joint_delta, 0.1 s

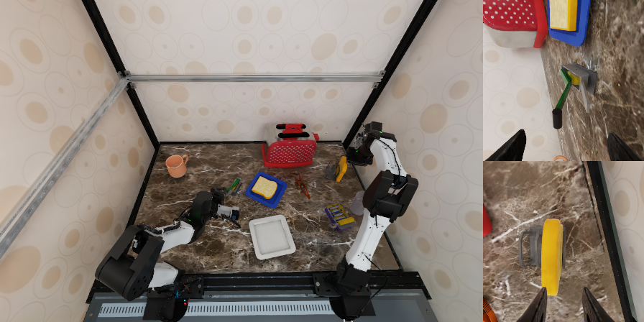R joints -18 125 119 -63 -1 -3, 481 -467 143, 33 -9 -94, -28 -96 0, 34. L joints -25 79 22 29 0 91, 328 144 99, 79 -40 -47, -42 22 -88, 77. Camera -121 66 879, 64 -1 -77, -1 -100 0

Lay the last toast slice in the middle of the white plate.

R529483463524534536502 L500500500500500500501
